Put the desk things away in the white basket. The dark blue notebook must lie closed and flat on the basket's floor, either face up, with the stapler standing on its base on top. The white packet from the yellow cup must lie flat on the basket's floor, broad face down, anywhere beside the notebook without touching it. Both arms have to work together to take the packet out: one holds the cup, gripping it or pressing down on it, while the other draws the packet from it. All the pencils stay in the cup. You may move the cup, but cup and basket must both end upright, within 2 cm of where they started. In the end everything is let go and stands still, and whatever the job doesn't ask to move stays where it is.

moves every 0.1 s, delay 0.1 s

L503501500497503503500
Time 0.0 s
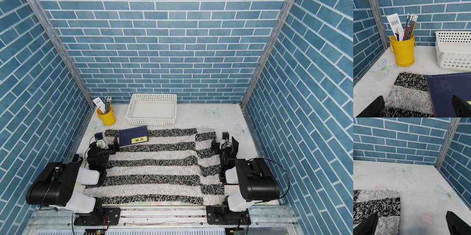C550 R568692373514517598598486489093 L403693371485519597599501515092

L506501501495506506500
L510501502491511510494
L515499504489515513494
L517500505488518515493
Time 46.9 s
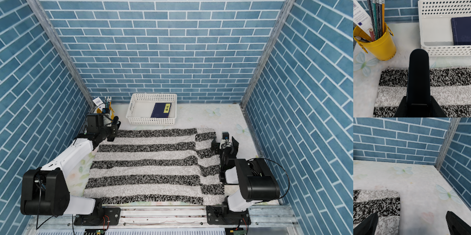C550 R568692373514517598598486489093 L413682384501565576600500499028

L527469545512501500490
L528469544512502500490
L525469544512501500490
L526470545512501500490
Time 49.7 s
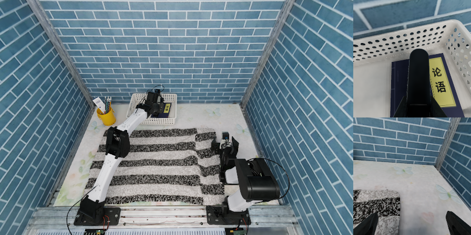C550 R568692373514517598598486489093 L471703443518564575597501475028

L500498512504499498490
L500495512505499498490
L499494509504498498490
L499492510505498498490
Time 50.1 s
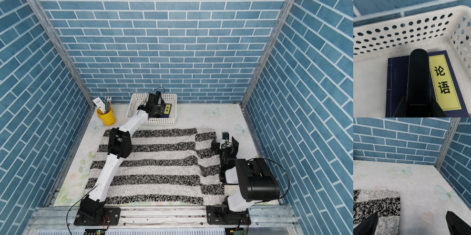C550 R568692373514517598598486489093 L471708444518565574597501476028

L499491510505499498490
L499493509505499498490
L499496509505499498490
L499498509505499499490
L498498509505499499490
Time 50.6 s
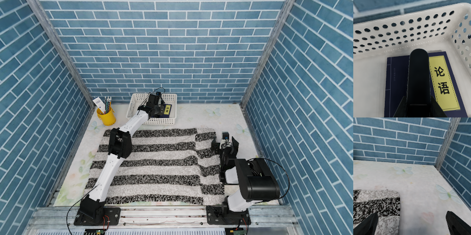C550 R568692373514517598598486489093 L472708444518565574597500476028

L499498508505499499490
L499498508504499499490
L498497507504499499490
L498497507503499499490
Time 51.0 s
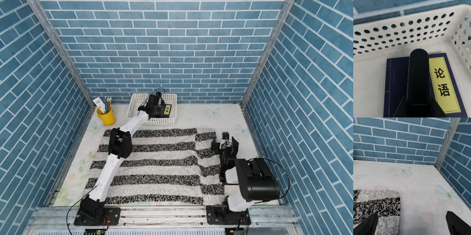C550 R568692373514517598598486489093 L472709445518564575597500476028

L498497506503499499490
L498497506503499499490
L499497505
L499497504
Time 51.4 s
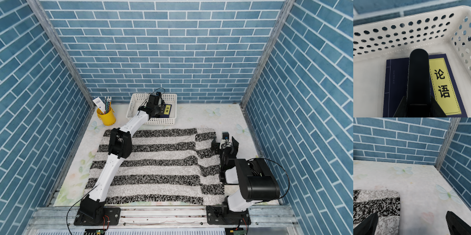C550 R568692373514517598598486489093 L472709446519563575597500476028

L499496503
L499496502
L500496501
L500496501
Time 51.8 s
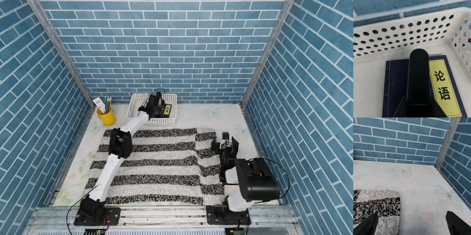C550 R568692373514517598598486489093 L472709446519562576597500476028

L499496501
L499496500
L499496500
L500496500
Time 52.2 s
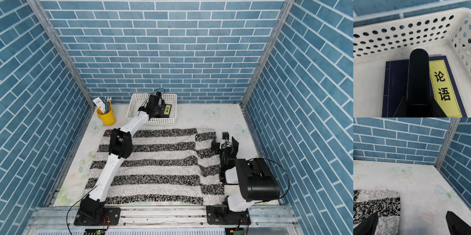C550 R568692373514517598598486489093 L472709446519562576597500476028

L500497500
L500497500
L500497500
L500498500
L500497500
L500497500
L500497500
L500497500
L500497500501500500525
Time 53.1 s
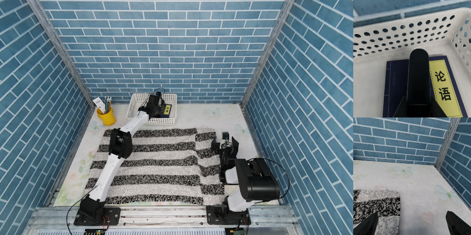C550 R568692373514517598598486489093 L472709446518562576597500476028

L500498500501500500525
L500498500500500500518
L499501498
L499503496
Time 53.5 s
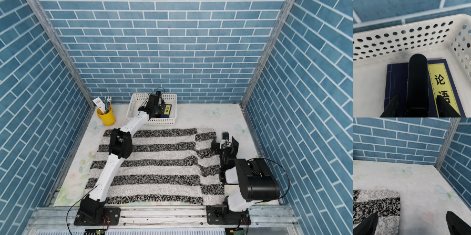C550 R568692373514517598598486489093 L472707447519560578597500477051

L499504496
L498493493
L497480490
L496464487
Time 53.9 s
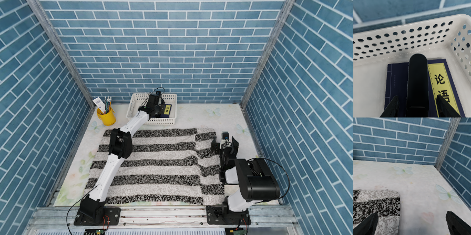C550 R568692373514517598598486489093 L472706446518562577597500477051

L495452486
L488458479501499500500
L481472472501498499500
L479485472501498499500
